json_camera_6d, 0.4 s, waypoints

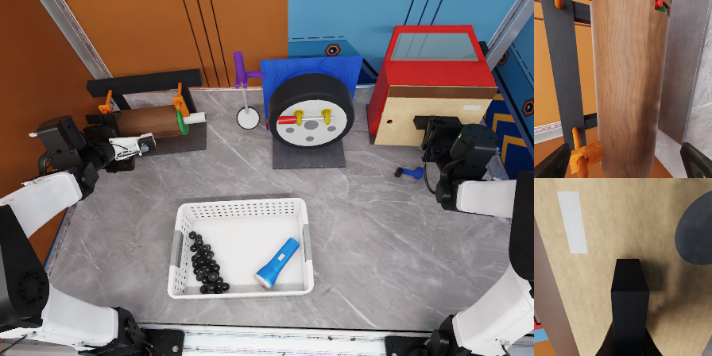R 405 -136 745, 9 -71 70, 3 70 71, 16. L -354 -111 758, 12 -51 85, 11 86 50, 98. Camera 720, -6 -50 -86
{"right": {"position": [0.405, -0.136, 0.745], "rotation": [0.995, 0.045, -0.085, 0.030, 0.700, 0.714], "gripper": 0.016}, "left": {"position": [-0.354, -0.111, 0.758], "rotation": [0.987, -0.031, -0.155, 0.105, 0.859, 0.501], "gripper": 0.098}}

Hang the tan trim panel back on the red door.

{"right": {"position": [0.405, -0.143, 0.743], "rotation": [0.995, 0.045, -0.086, 0.030, 0.699, 0.714], "gripper": 0.000}, "left": {"position": [-0.355, -0.111, 0.758], "rotation": [0.987, -0.031, -0.155, 0.106, 0.859, 0.501], "gripper": 0.099}}
